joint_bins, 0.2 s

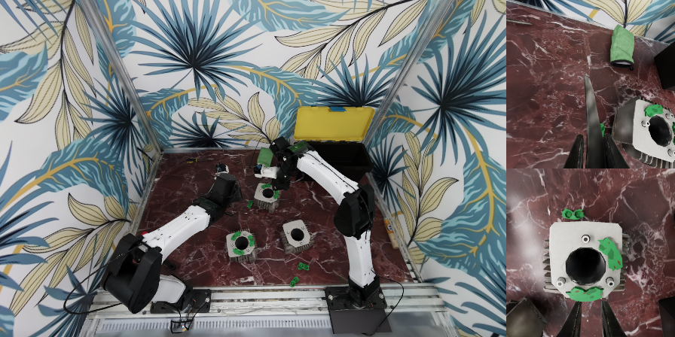R joints 31 123 119 -73 -7 -43, 386 -43 147, 9 22 -97, 96 -26 3, 19. L joints -30 81 51 -7 -14 -33, 372 133 163, 77 -18 -62, 1 -95 30, 17. Camera -102 69 880, 62 -2 -78, -2 -100 1

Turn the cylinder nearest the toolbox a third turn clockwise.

128 132 131 122 121 99 53 128 128 128 128 128 128 0
